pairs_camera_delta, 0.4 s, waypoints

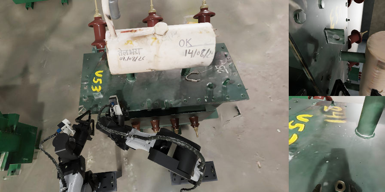R -130 38 809, -12 -70 71, 99 -15 1, 31. L -247 98 755, 19 -73 66, 5 -66 -75, 71. Camera 803, -1 -38 -92

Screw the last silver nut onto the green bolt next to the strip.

R: position x=+7 y=+4 z=+7 rotation rx=-0.4 ry=+2.7 rz=+0.1 grip=+1 | L: position x=+0 y=+5 z=+5 rotation rx=-1.0 ry=+0.3 rz=-0.5 grip=+1
